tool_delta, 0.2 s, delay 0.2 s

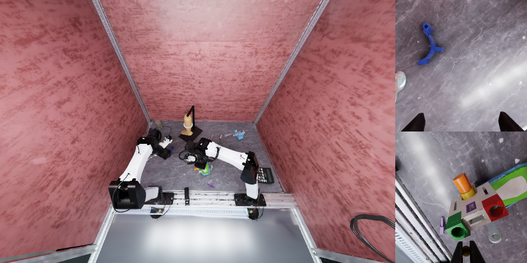R 36 728 304, 2 100 -4, 34 3 94, 7. L -221 706 389, 19 95 26, 85 -2 -53, 74. Camera 873, 1 77 64, 100 -1 0

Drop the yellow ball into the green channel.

R500495501500503500493 L500500500500500500501
